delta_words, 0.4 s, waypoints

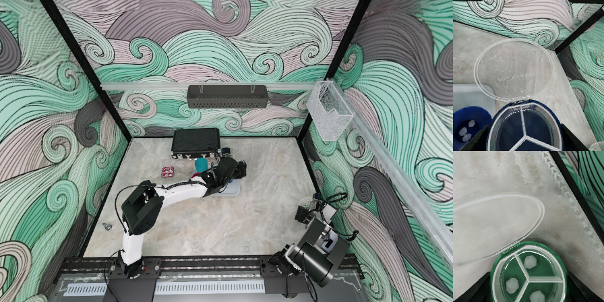R 401 883 347, 20 79 58, 94 2 -34, 74. L 63 730 519, 47 47 74, 84 -50 -21, 73. Camera 898, 1 77 64, 100 -1 0

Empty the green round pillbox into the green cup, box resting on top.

R right 9 up 40 away 51 tipaway 2 cw 1 tipright 1 close 11 L right 1 up 23 away 5 tipaway 25 tipleft 5 close 11
